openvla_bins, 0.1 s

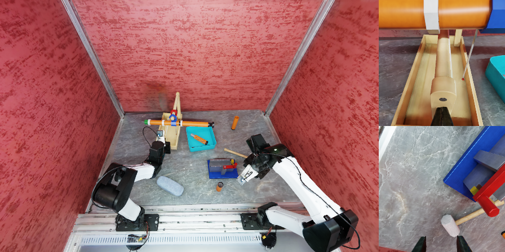R 298 220 755, -2 50 87, -64 -67 37, 32. L -153 86 932, 6 -51 86, 100 3 -5, 0. Camera 888, 0 -64 -77

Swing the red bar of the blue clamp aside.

128 128 128 128 128 128 88 128 127 129 128 128 128 0
